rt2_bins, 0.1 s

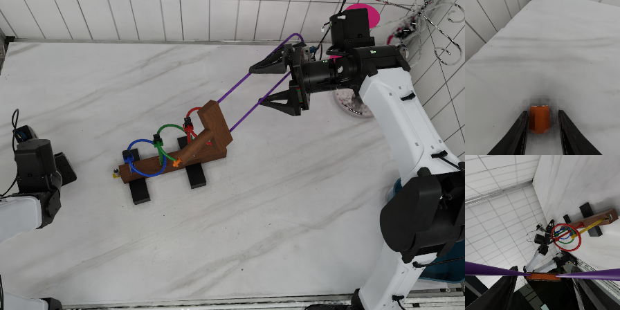R 422 -93 265, 10 91 -40, -38 -34 -86, 73. L 361 376 29, 65 31 -69, 44 -90 2, 41. Camera 0 11 849, 42 -7 -90, -3 -100 6

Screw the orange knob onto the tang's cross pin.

0 128 128 128 128 128 128 85 128 128 128 128 128 128 144
